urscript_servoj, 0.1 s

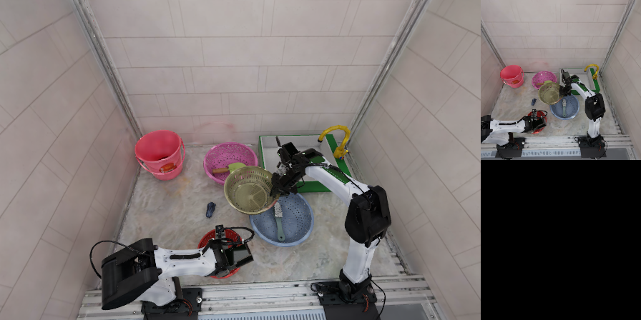R joints 24 109 94 -66 -24 33, 334 -78 144, -3 43 -90, 13 90 42, 15. L joints -69 79 31 -35 -28 -72, 146 135 23, 47 4 -88, -7 100 1, 66. Camera -126 82 909, 65 -3 -76, -4 -100 1
servoj([0.4207, 1.9005, 1.6466, -1.1438, -0.4214, 0.5762]) # right
rq_move(215) # right
servoj([-1.2106, 1.3751, 0.5460, -0.6066, -0.4806, -1.2621]) # left
rq_move(75) # left

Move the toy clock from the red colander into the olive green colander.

rq_move(255) # right
servoj([-1.2106, 1.3761, 0.5460, -0.6044, -0.4794, -1.2612]) # left
rq_move(80) # left
